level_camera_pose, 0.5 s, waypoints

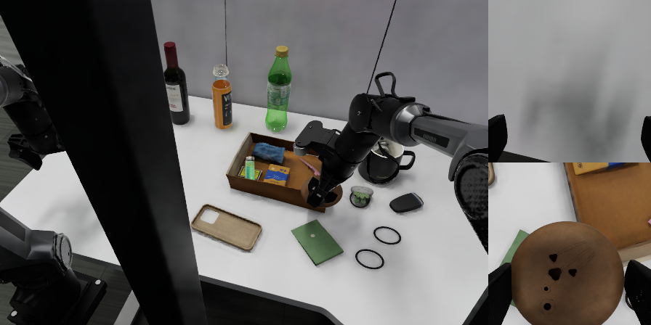R 158 537 477, -20 96 17, 56 -3 83, 79. L -378 522 524, -3 99 16, 100 4 -6, 99. Camera 653, 0 70 71, 100 0 0
R539634369480596517556497583079 L405631381497599516600504494099

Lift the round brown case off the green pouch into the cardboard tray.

R537637392472596509509493599069
